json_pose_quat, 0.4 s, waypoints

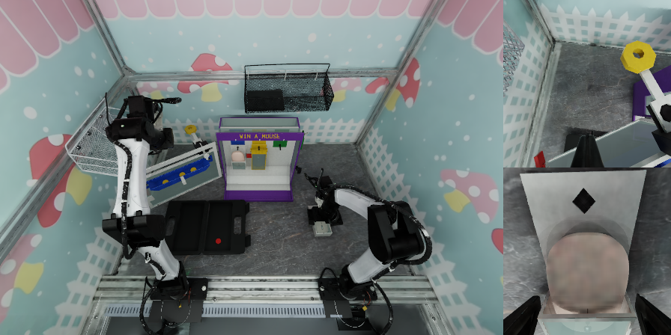R 245 -257 22, -6 0 -100, 0 -100 0, 88. L 419 357 343, 61 8 -78, 13 -99 -1, 0. Camera -126 37 881, 62 1 -78, 0 -100 -1
{"right": {"position": [0.245, -0.257, 0.022], "rotation": [0.000, -1.000, -0.002, 0.028], "gripper": 0.088}, "left": {"position": [0.419, 0.357, 0.343], "rotation": [0.024, -0.943, -0.059, -0.327], "gripper": 0.000}}

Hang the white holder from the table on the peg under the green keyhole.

{"right": {"rotation": [0.000, -1.000, 0.001, 0.029], "gripper": 0.084}, "left": {"rotation": [0.025, -0.943, -0.060, -0.328]}}
